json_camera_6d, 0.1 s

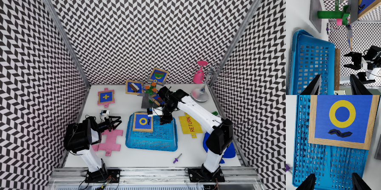R 111 153 814, -28 62 73, -7 -77 63, 60. L -160 172 884, 90 -32 29, 2 -65 -76, 50. Camera 905, -1 -63 -78
{"right": {"position": [0.111, 0.153, 0.814], "rotation": [-0.956, -0.126, -0.266, -0.075, -0.771, 0.632], "gripper": 0.060}, "left": {"position": [-0.160, 0.172, 0.884], "rotation": [-0.430, -0.693, 0.579, 0.015, -0.647, -0.762], "gripper": 0.050}}

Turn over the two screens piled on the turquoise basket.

{"right": {"position": [0.107, 0.163, 0.815], "rotation": [-0.958, -0.150, -0.247, -0.042, -0.774, 0.632], "gripper": 0.060}, "left": {"position": [-0.160, 0.172, 0.884], "rotation": [-0.431, -0.692, 0.578, 0.016, -0.647, -0.762], "gripper": 0.050}}
